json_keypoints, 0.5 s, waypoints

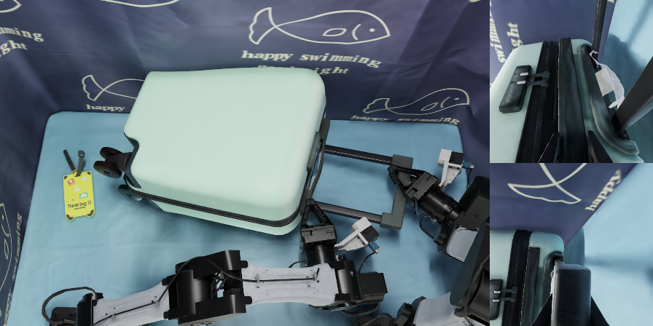R 327 -299 93, 72 65 -25, -3 -33 -94, 27. L 231 -112 130, 98 16 -9, -8 -7 -99, 27. Camera -79 10 1061, 40 1 -92, 3 -100 0
{"right": {"points": [240.9, -376.7, 122.8, 327.8, -291.0, 115.0, 326.3, -306.4, 70.6]}, "left": {"points": [113.4, -130.8, 140.0, 229.7, -113.7, 106.3, 233.2, -110.5, 152.7]}}

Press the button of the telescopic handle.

{"right": {"points": [242.4, -375.0, 113.1, 327.0, -287.8, 102.9, 326.0, -302.5, 61.8]}, "left": {"points": [103.7, -138.7, 143.4, 218.7, -124.5, 106.3, 224.0, -120.9, 145.2]}}
